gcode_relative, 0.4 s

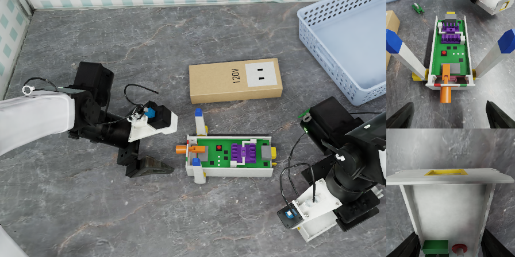R 203 -173 46, -2 1 -100, 86 52 -1, 72. L 300 132 64, 1 -77 -64, -100 -1 0, 89. Camera -1 5 713, 47 11 -88, 6 -99 -9

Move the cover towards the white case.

T1 G91 G1 X-0.8 Y2.0 Z-10.1 A0.0 B-0.2 C1.0 S61.9
T2 G91 G1 X0.0 Y0.0 Z0.0 A0.0 B0.0 C0.0 S89.6
